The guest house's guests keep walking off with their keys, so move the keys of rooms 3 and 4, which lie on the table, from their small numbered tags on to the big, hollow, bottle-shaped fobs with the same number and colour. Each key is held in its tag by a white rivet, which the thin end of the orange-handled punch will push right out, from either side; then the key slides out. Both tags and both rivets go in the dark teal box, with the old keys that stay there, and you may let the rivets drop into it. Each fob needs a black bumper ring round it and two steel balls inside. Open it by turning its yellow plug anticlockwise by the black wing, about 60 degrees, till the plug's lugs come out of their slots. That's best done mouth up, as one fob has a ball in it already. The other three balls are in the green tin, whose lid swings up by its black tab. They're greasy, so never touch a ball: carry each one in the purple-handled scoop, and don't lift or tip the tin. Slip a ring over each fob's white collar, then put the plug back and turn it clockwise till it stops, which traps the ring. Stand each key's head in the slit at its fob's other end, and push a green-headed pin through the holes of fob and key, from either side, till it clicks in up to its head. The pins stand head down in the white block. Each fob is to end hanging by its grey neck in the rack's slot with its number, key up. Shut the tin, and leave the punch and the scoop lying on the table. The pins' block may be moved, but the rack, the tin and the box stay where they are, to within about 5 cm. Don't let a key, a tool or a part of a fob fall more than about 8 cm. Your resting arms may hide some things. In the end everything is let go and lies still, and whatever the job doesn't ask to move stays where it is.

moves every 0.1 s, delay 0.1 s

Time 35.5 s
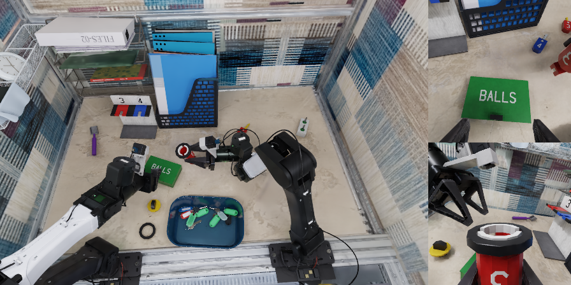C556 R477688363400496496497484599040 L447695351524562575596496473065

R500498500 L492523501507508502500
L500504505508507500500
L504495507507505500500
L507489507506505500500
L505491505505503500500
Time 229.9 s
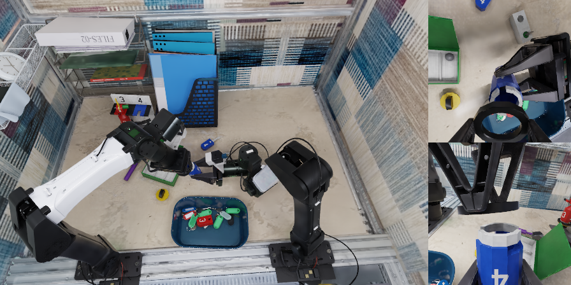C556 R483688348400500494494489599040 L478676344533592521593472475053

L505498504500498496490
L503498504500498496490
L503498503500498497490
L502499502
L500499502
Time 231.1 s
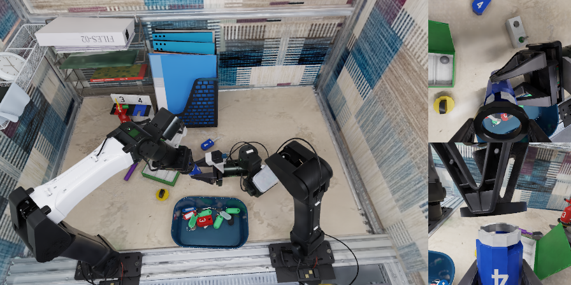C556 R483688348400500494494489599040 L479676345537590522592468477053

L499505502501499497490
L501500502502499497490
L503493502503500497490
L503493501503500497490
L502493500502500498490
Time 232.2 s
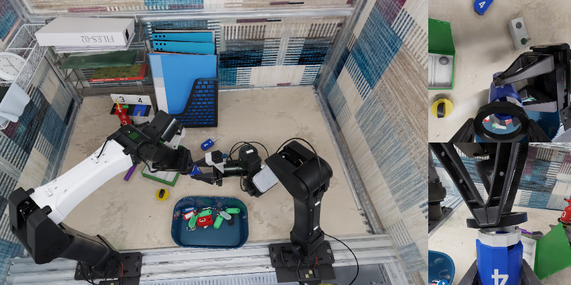C556 R483689348400500494494489599040 L479679346538590523592466479053

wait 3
L502500499501502501490
L505501497502503502490
L505503498502503501490
L505505499
L503505501
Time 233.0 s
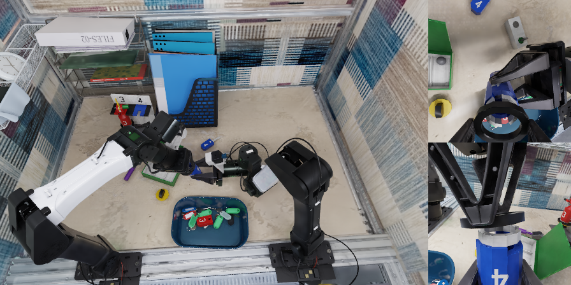C556 R483689348400500494494489599040 L480678345539589523591466477053

L503506501
L503506502
L504506502
L504507502
L504507503
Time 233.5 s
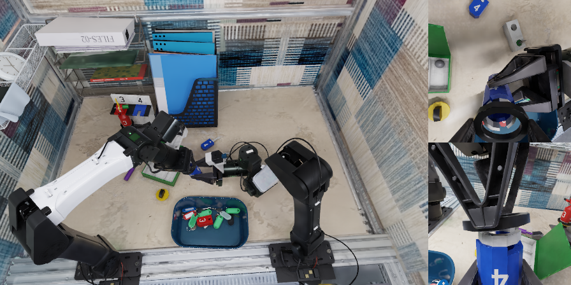C556 R483689348400500494494489599040 L481678346540588524591465477053

L505507503
L505508503499501503490
L505508503499501503490
L504507502498501504490
L504507501497502505490
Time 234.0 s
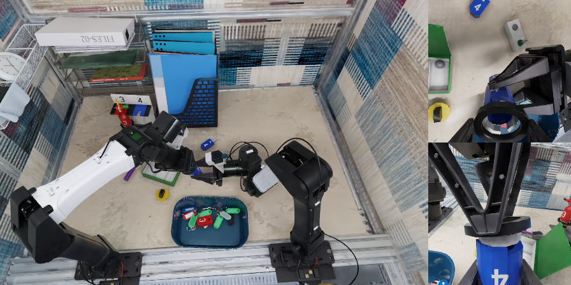C556 R483689348400500494494489599040 L481679346539589524591466477053

L503506500496502506490
L503506500497502505490
L503505499498502503490
L503505499499502503490
L503504499499502502490
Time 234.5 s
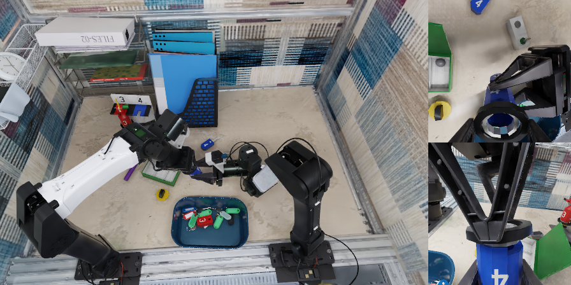C556 R483689348400500494494489599040 L481680347536591521592468478053

L503504499499502502490
L502504500
L501503500
hold
hold
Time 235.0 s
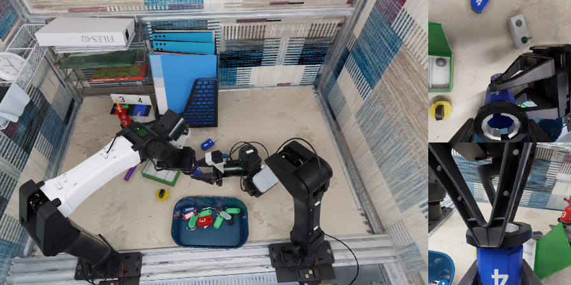C556 R483689348400500494494489599040 L481680347535591521593470477053

hold
hold
hold
hold
L501501500500500500514
L501501500500500500513
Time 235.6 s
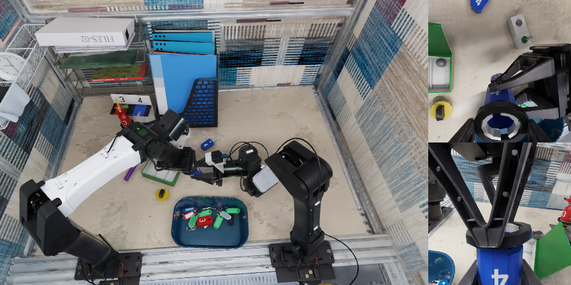C556 R483689348400500494494489599040 L481681347535592521593470477053

L501501500500500500512
hold
L498497501
L498497501
L493485500
L489474499
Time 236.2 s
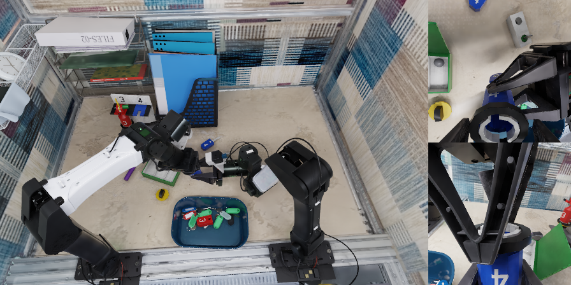C556 R483688348400500494494489599040 L482681347534592520593471476065

L470474506502499497500
L451482514504499495500
L431498517507499495500
L426511514509502495500
L430519509514505494500
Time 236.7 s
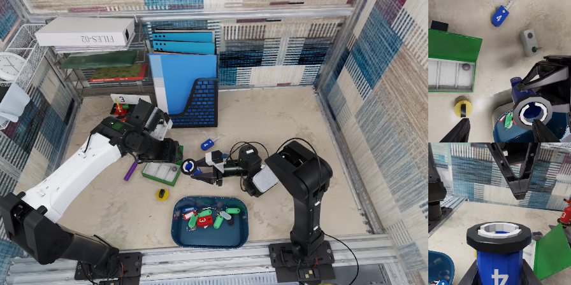C556 R483688348400500494494489599040 L465676352537589526592467480065

L434519508519507494500
L441524511525507496500
L446526517530508498500
L455535525533508501500
L460540533536507504500
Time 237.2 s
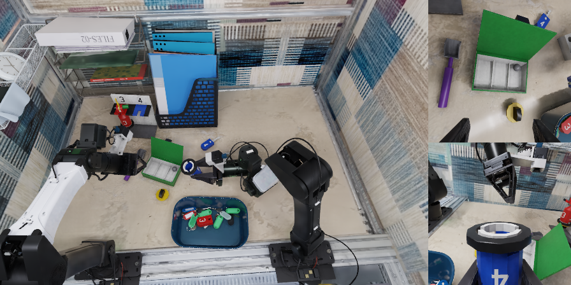C556 R483688348400500494494489599040 L435691353539581543592469477065

L468540534539506508500
L470538534541504510500
L475525526539503511500
L478511519537502512500
L486490519531502510500
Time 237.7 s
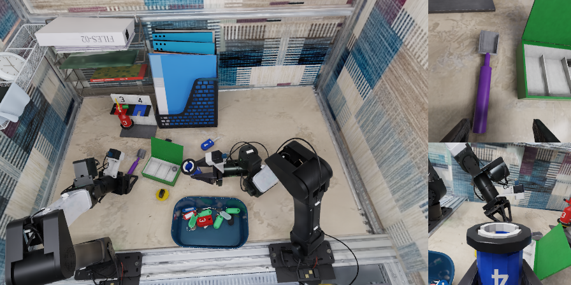C556 R483688348400500494494489599040 L422716356533568566594485469065

L492481519523502507500
L496479516516502504500
L498487509509502501500
L500493504505501500500
L500496501503501500500
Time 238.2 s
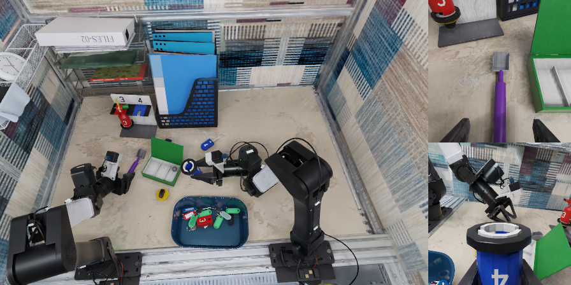C556 R483688348400500494494489599040 L419713361529555578594500466065

hold
hold
L500501498
hold
hold
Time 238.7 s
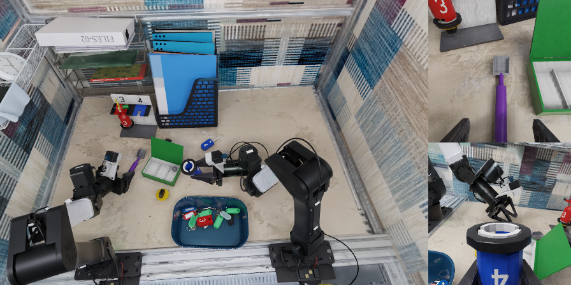C556 R483689348400500494494489599040 L419712361529553579594500465065

hold
hold
L502506504500500500471
L503513507500500500471
L504519511500500499484
L505519513
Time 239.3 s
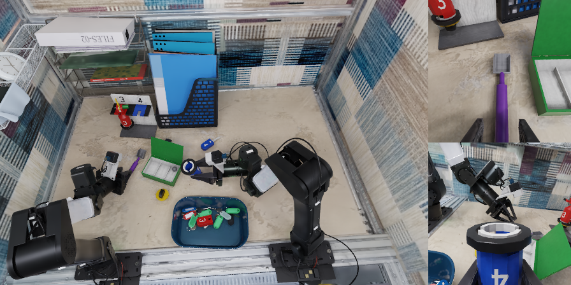C556 R483689348400500494494489599040 L419713362529554579594500465037

L505514516
L505511518503498501500
L502505515503497501500
L500499512503497501500
L498497508502497501500
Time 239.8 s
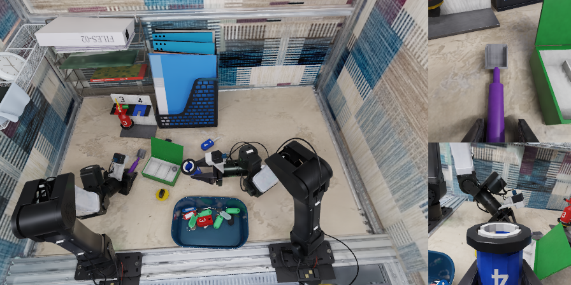C556 R483689348400500494494489599040 L422722365531555578593499463036

L498498507
L499499505
L500500505
L500500504
L499499504
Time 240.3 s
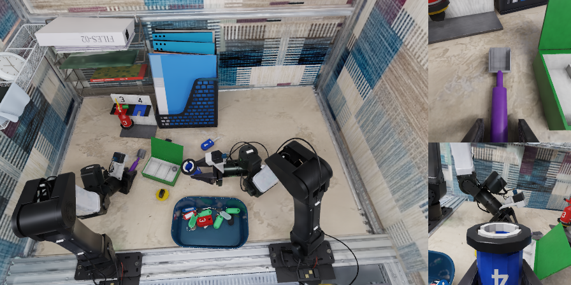C556 R483689348400500494494489599040 L422721366530554579594500465036

L498498503
L499499502
hold
hold
hold
L500500500500500500463
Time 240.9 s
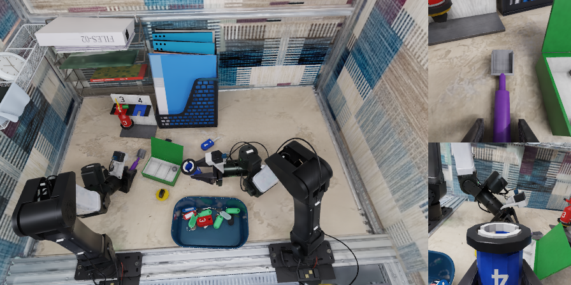C556 R483689348400500494494489599040 L421721367529554579594501466036

L500500500500500500463
L500500500500500500485
L500500500500500500485
L500500500500500500485
L500487500
L500474499
L500450499
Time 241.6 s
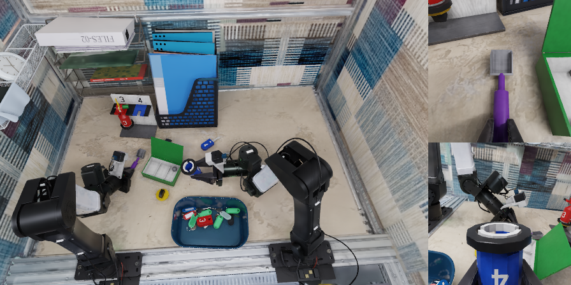C556 R483689348400500494494489599040 L421720367529554579594500466015

L500433499
L503428494496500499490
L505434486489500499490
L522455471474499503490
L538471460463498507490
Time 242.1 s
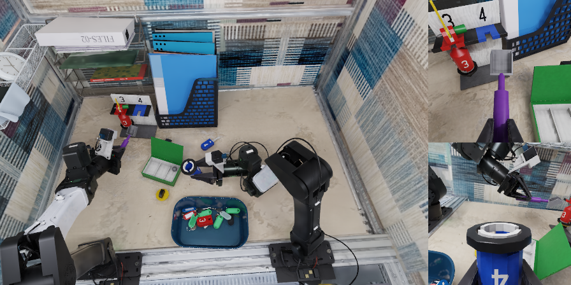C556 R483689348400500494494489599040 L421686371527547584594506466015

L549495449454496511490
L544514442449493516490
L535532439446489520490
L530536439446488523490
L522541443453488522490
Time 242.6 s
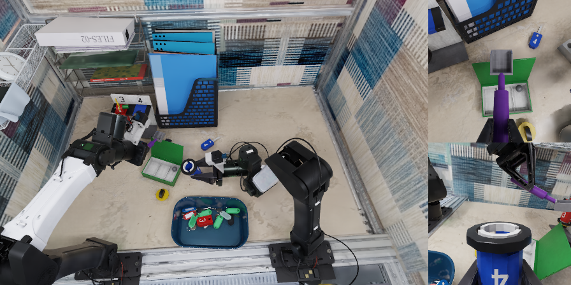C556 R483689348400500494494489599040 L448678360525583551591499458015

L516543448459489521490
L500545460472490516490
L491541474484492511490
L487524485493493506490
L489513491497496504490
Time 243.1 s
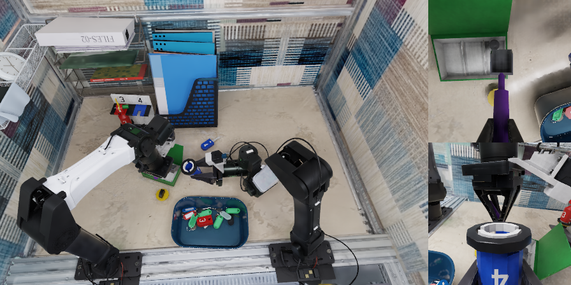C556 R483689348400500494494489599040 L458694346507599514594498465015

L492503496499497503490
L492502496499498503490
L491502494499498503490
L491502494498499503490
L492502494498499503490
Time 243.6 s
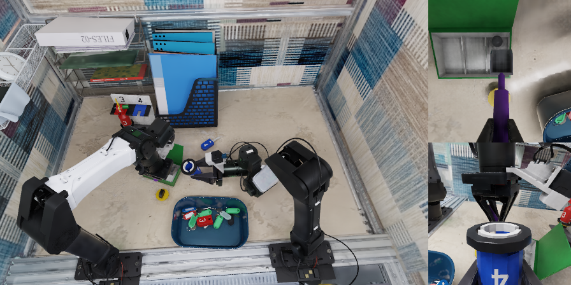C556 R483689348400500494494489599040 L457695346506599514594499467015

L494500495
L495500495
L497500496
L498499498
L500498500
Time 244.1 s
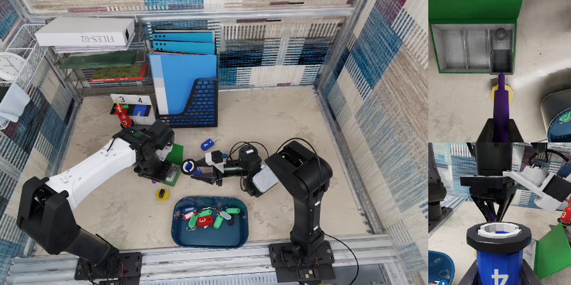C556 R483689348400500494494489599040 L456696344503599512595501468015

L500498500
hold
hold
hold
hold
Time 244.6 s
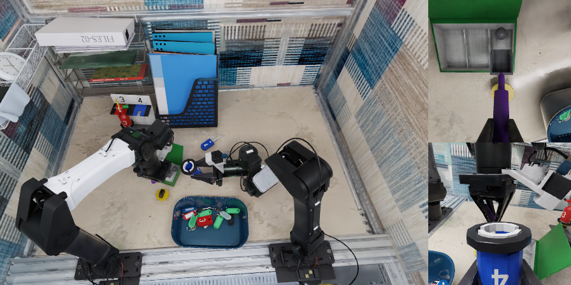C556 R483689348400500494494489599040 L455696344503599512595501468015

hold
L500507503
L500515505499500501490
L501522507
L503526508
L503526509
L503524509
L503518509
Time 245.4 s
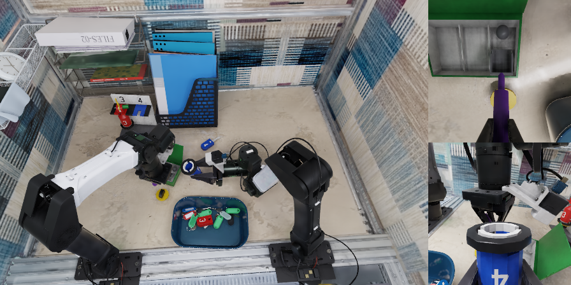C556 R483689348400500494494489599040 L455702345502599511595501468015

L503515508
L504511509
L504509510
L505508511
L505506513
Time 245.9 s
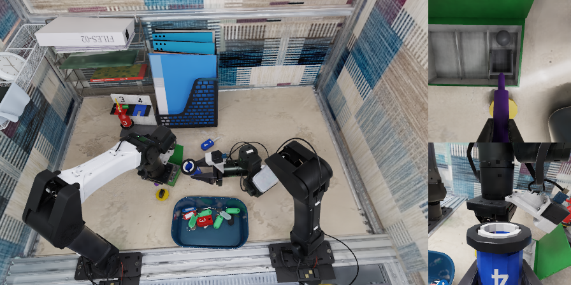C556 R483689348400500494494489599040 L456705347503599511595501469015

L506503514
L506503514
L506503514
L506503513
L504503510
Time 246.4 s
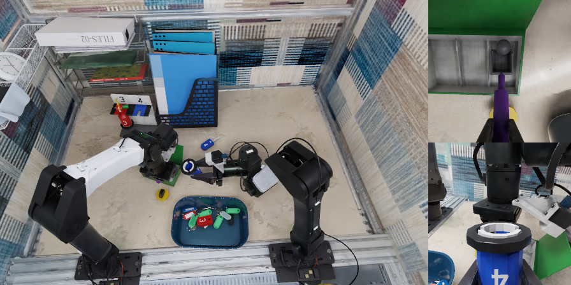C556 R483689348400500494494489599040 L457706349502599511595501469015

L504503508
L503502507
L503502507
L503503507
L503502505
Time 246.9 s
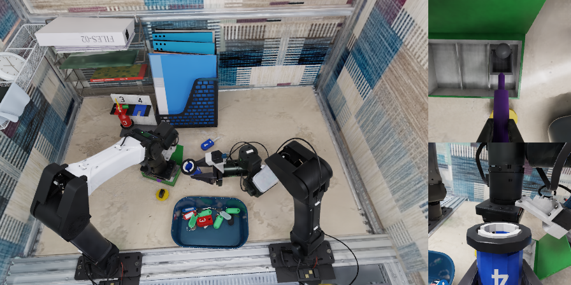C556 R483689348400500494494489599040 L457706350502599511595501469015

L502502503
L501502501
hold
hold
hold
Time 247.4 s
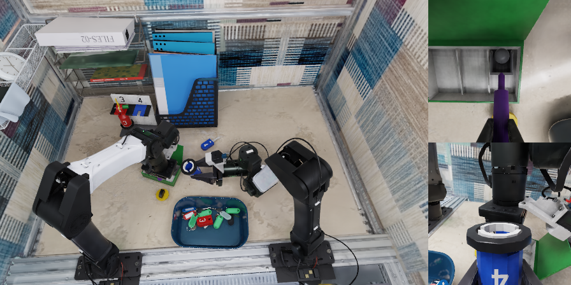C556 R483689348400500494494489599040 L457706352503599512595501468015

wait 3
L501504497504500498490
L501506495508501497490
L500509493512501495490
L498511493514500495490
L499510493515500495490
L499510494516500495490
L500508494515500495490
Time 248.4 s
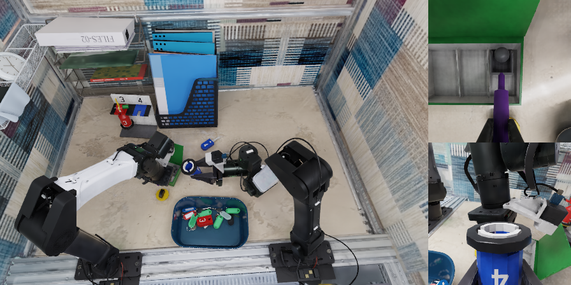C556 R483688348400500494494489599040 L457709350509596527594501467015

L500507495515499494490
L500504496514499495490
L500502496514499495490
L501500497513499495490
L501498497513499495490
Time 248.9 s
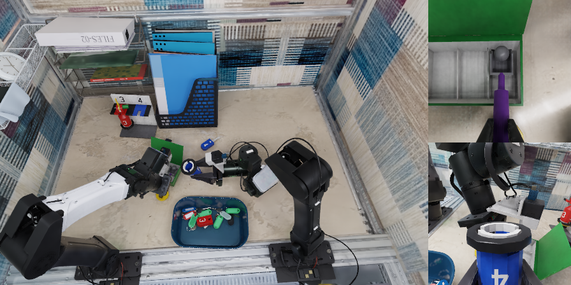C556 R483688348400500494494489599040 L456712348514589543594502467015

L501494498512499495490
L501491498511499495490
L501488497511499495490
L501485497512499495490
L500483497511499495490
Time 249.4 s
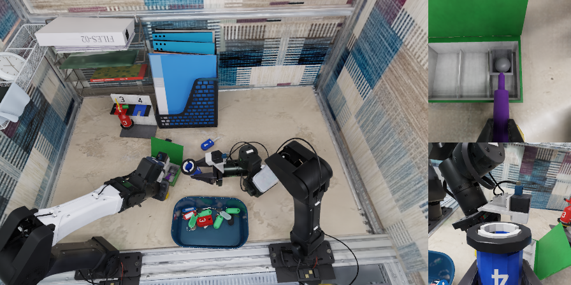C556 R483688348400500494494489599040 L455712347517583553594502466015

L500481498510498495490
L502483501509498495490
L502487501507498496490
L502491502505498497490
L502492502505498497490
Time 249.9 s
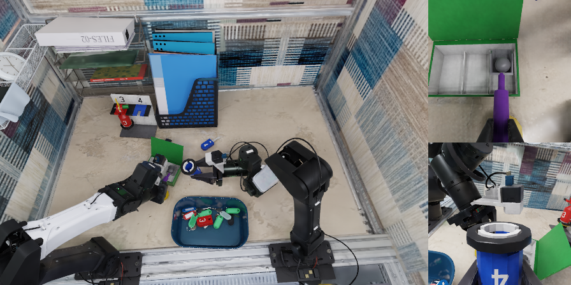C556 R483688348400500494494489599040 L455709345519580557594502466015

L502491502505499497490
L502491502505499497490
L502492503504499497490
L502494503503499498490
L502497502
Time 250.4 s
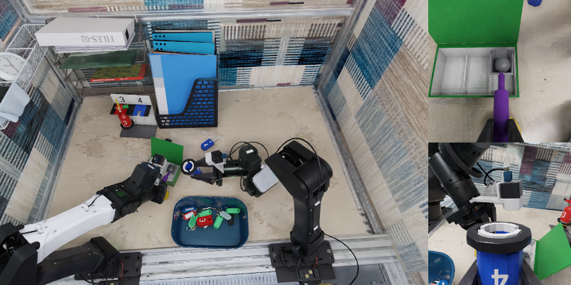C556 R483688348400500494494489599040 L455708346519578560594502467015

hold
hold
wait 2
L499486498500503500490
L498473497500506500490
L499455494500510500490
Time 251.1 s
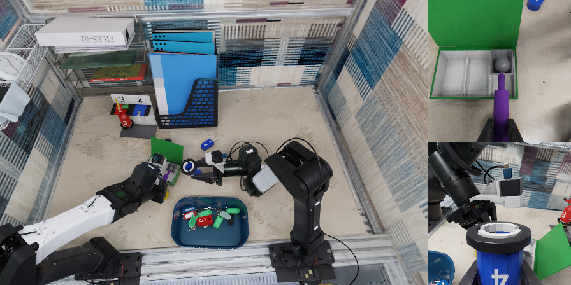C556 R483688348400500494494489599040 L455706345520577561594501467015

L501443492499514500490
L500442489498516501490
L498447484496517503490
L498452480494519505490
L498453478493521505490
